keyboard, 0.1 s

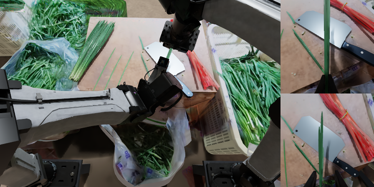R 122 408 360, 8 94 33, 94 4 -34, 32. L 63 493 257, 26 67 69, 93 3 -38, 7. Camera 561, 0 91 41, 100 0 0

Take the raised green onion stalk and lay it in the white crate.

R> a3 f1 w1 x1 L> a1 w1 x3
